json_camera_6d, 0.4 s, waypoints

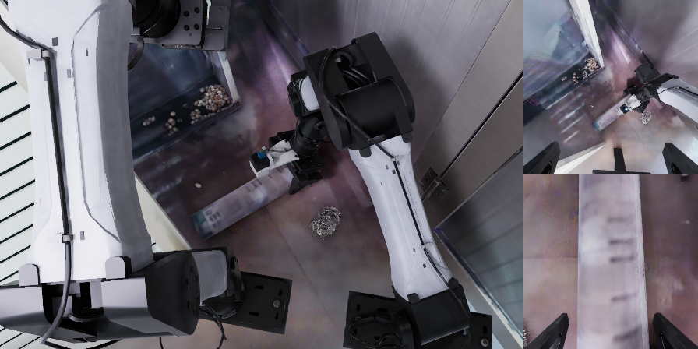R 49 2 936, -34 61 71, -47 -77 44, 80. L -95 -175 523, 16 -10 98, 98 9 -15, 95. Camera 912, -11 -36 -93
{"right": {"position": [0.049, 0.002, 0.936], "rotation": [-0.816, 0.183, -0.548, -0.467, -0.767, 0.440], "gripper": 0.080}, "left": {"position": [-0.095, -0.175, 0.523], "rotation": [0.076, -0.991, -0.111, 0.984, 0.092, -0.151], "gripper": 0.095}}

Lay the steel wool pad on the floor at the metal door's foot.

{"right": {"position": [0.055, -0.014, 0.884], "rotation": [-0.832, 0.177, -0.525, -0.445, -0.778, 0.443], "gripper": 0.080}, "left": {"position": [-0.095, -0.175, 0.523], "rotation": [0.076, -0.991, -0.111, 0.984, 0.092, -0.151], "gripper": 0.095}}
